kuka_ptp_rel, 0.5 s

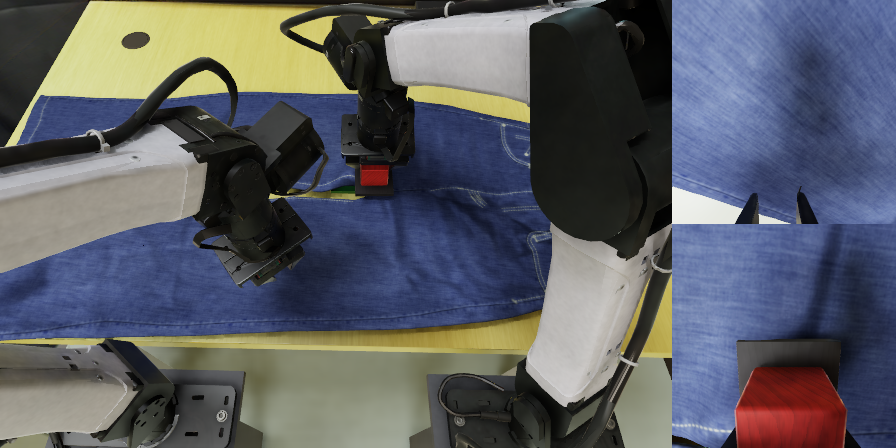R joints 30 113 82 -50 8 29, 363 -49 54, 21 -4 -98, 0 -100 4, 43. L joints -37 77 46 -53 3 -75, 173 83 66, 6 -11 -99, 60 -79 13, 21. Camera -55 3 558, 52 1 -86, 2 -100 0

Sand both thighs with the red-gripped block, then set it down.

R: PTP_REL {A1 0.03, A2 -0.17, A3 -0.23, A4 0.12, A5 -0.01, A6 0.06}
R: GRIP(0.0)
L: PTP_REL {A1 -12.35, A2 7.31, A3 1.81, A4 5.84, A5 -2.40, A6 -12.43}
L: GRIP(20.0)
